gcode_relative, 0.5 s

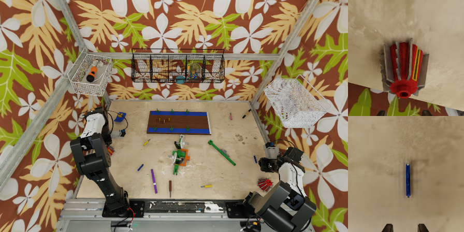R 215 -432 69, 49 -3 -87, -6 -100 0, 23. L 307 459 94, -11 24 -97, -90 -44 0, 34. Camera -109 64 874, 63 0 -78, 0 -100 1

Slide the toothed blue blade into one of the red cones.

T1 G91 G1 X0.0 Y0.3 Z0.3 A0.0 B0.0 C0.0 S22.3
T2 G91 G1 X-0.8 Y1.9 Z-10.8 A0.0 B0.0 C0.0 S34.6
